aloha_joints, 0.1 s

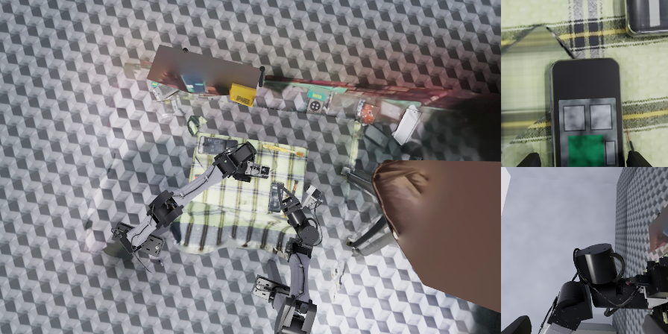R joints 5 92 38 54 -44 85, 405 -149 226, 65 76 0, 5 -4 -100, 83. L joints -32 142 120 -49 20 45, 439 -28 27, 7 -44 -89, -99 -17 0, 64. Camera 380 -46 1331, 5 2 -100, 35 -94 0
[-0.554, 2.480, 2.094, -0.852, 0.357, 0.780, 0.70, 0.095, 1.601, 0.671, 0.937, -0.769, 1.487, 0.90]

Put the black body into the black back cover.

[-0.555, 2.470, 2.071, -0.831, 0.357, 0.780, 0.70, 0.095, 1.601, 0.671, 0.937, -0.769, 1.487, 0.91]
